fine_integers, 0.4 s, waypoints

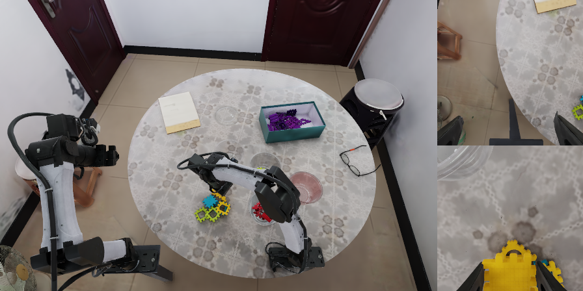R 273 -39 65, 20 -18 -96, -65 -76 0, 50. L 271 356 319, 47 -1 -88, 3 -100 3, 92. Camera -136 -34 980, 56 0 -83, -2 -100 -2
27337,-3907,6543,28334,-10414,3887,5036,27137,35581,31886,30254,488,7597,9180

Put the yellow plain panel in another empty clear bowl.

31884,-5275,11393,29915,-6285,3448,3768,27149,35591,31913,30249,493,7620,9180
